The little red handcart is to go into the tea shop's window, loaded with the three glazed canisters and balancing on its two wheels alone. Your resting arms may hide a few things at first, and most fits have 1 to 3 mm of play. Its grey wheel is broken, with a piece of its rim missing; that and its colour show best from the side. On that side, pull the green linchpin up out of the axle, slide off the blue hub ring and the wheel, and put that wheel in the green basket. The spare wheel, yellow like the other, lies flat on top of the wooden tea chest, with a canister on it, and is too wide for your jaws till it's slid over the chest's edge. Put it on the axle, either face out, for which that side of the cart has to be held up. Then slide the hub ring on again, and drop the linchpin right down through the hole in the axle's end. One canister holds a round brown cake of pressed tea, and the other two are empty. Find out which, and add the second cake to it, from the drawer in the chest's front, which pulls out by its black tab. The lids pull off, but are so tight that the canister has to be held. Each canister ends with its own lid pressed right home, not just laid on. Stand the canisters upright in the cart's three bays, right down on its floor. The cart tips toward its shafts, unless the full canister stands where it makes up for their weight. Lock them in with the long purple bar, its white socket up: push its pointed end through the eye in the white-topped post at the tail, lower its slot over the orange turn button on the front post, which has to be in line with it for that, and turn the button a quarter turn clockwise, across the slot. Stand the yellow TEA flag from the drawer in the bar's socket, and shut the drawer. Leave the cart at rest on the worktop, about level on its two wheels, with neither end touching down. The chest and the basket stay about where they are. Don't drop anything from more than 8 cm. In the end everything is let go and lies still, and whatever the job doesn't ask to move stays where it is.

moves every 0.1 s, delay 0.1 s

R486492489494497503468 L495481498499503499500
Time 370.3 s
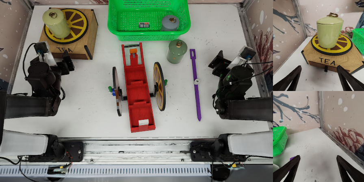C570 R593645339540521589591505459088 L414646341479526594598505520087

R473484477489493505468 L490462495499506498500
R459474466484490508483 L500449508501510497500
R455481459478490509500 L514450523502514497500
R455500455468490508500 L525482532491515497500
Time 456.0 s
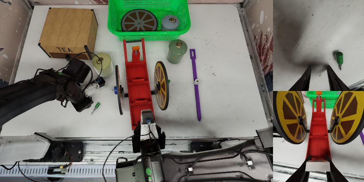C570 R506649273490561579599501512032 L443671298503600501562499422037

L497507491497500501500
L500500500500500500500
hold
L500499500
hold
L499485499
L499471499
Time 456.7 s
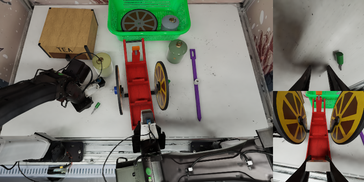C570 R506649273490561579599501512032 L443672298503600501562499422037

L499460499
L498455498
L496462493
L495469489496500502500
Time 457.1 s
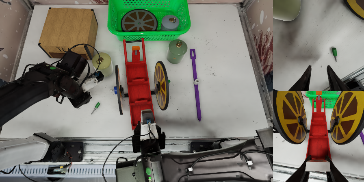C570 R506649273490561579599501512032 L444660301505600505562501422037

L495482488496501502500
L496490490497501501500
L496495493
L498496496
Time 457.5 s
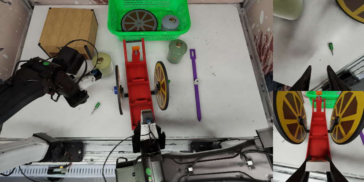C570 R506649273490561579599501512032 L443655299504600502562500422037

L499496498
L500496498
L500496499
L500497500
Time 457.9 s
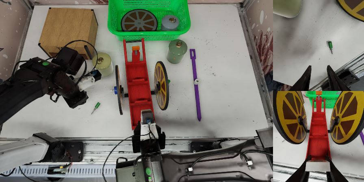C570 R506649273490561579599501512032 L443655298503600502562499422037

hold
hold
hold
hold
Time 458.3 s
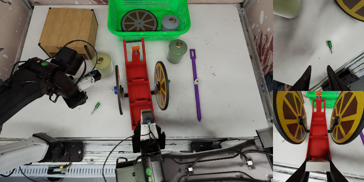C570 R506649273490561579599501512032 L443654298504600502562499421037

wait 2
L512508498499485500493
L524516496497470499493
L531523494496459499500
L532529495495452499500
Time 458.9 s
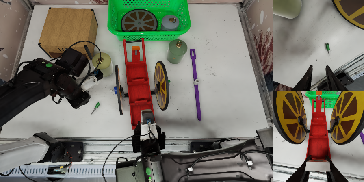C570 R506649273490561579599501512032 L447655297504600501570498429031

L524530496496456499500
L517530496497462499500
L508531497498473500500
L503531498499483501500
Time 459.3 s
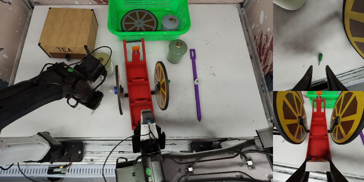C570 R506649273490561579599501512032 L455662295505600500591496458031

L500529498499490501500
L499526498499494501500
L499519498500496501500
L498514498500497501500
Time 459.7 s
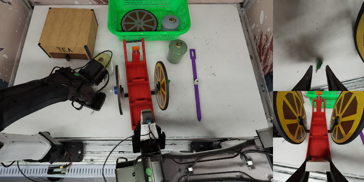C570 R506649273490561579599501512032 L456668295505600500594495466031

L497511497499497502500
L496510495498498502500
L495510494498498503500
L495510494498498503500
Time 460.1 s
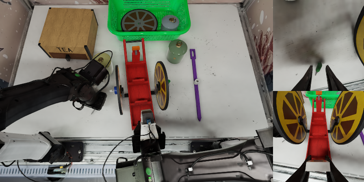C570 R506649273490561579599501512032 L457669296506600501594495467031

L495509494498498503500
L497506496
L498502499
hold
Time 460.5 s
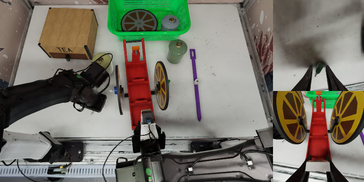C570 R506649273490561579599501512032 L456671294505600499595495469031

hold
hold
L499501500
L499502500
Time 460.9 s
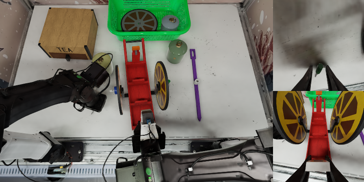C570 R506649273490561579599501512032 L456671294504600499595496469031

L499501500500500500470
L500501500500500500470
L500500500500500500487
L500500500500500500490
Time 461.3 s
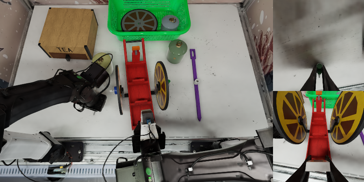C570 R506649273490561579599501512032 L456672294504600499595496469011

L500500500500500500490
L500501500500500500490
L501485500501501498490
L501470501502503497490
L507458504511510488490
L514449509519517479490
L518452510524523473490
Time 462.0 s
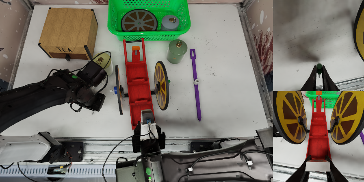C570 R506649273490561579599501512032 L456665295509599505594493465011

L517460507525525472490
L520464508526528471490
L524461510528530470490
L528456513531531468490
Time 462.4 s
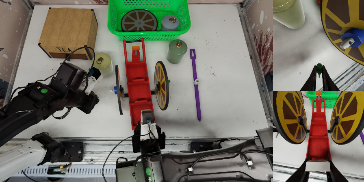C570 R506649273490561579599501512032 L458655296537590523582480446011

L530452513533532467490
L531450512534533466490
L531446511536533465490
L531443509538534465490
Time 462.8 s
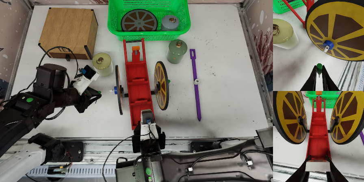C570 R506649273490561579599501512032 L463648300566569530561474425011

L529440507540534464491
L528444505538531467491
L526448504537529469491
L525463501531522477491
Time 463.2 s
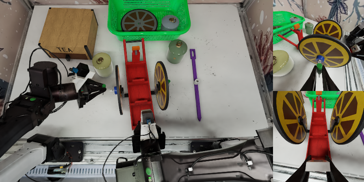C570 R506649273490561579599501512032 L469641304587541527538479410011

L522476501525515484491
L515479499520510490491
L510478499516507493491
R498500499 L506477500514505494490
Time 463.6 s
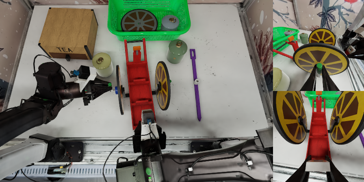C570 R507649273491561579599500511032 L475638305596522519521489403011

R498500499 L503482499510504496490
R498500499 L503486498508504497490
L502488497506504497490
L502490497505503498490
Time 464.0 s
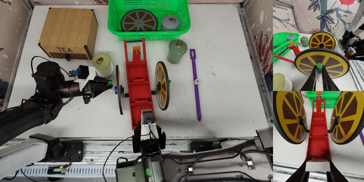C570 R506649273490560579599501511032 L476636306597518519520495402011

L501492498504502498490
L501495499
L500496500
hold
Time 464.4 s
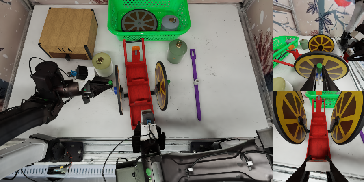C570 R506649273490560579599501512032 L477634305597516517517499402011

hold
hold
hold
hold
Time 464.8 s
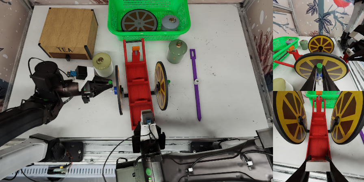C570 R506649273490560579599501512032 L477633305597515517517499401011

L501504500500500499490
L501506499500500497490
L501507499
L501506498
L501502500
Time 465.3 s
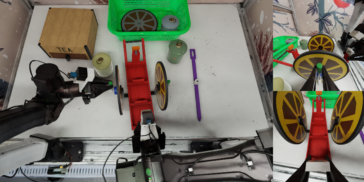C570 R506649273490560579599501512032 L477635305598514517518498402011

L501505499
L500509499
L500509498
L500505499
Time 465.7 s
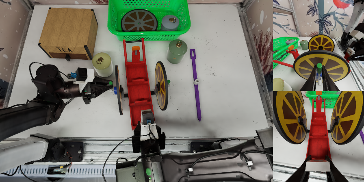C570 R506649273490560579599501512032 L477635305598512517517499402011

L500504499
L500504499
L500505499
L500505499
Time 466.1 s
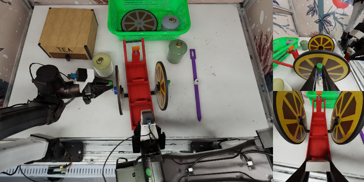C570 R506649273490560579599501512032 L477635305598512517517500402011

L500503499
hold
hold
hold
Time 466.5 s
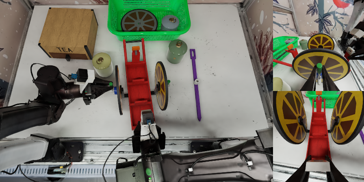C570 R506649273490560579599501512032 L477636305598513517517499402011

L500504500
L500508500
L500508500
L500507501
L500505501
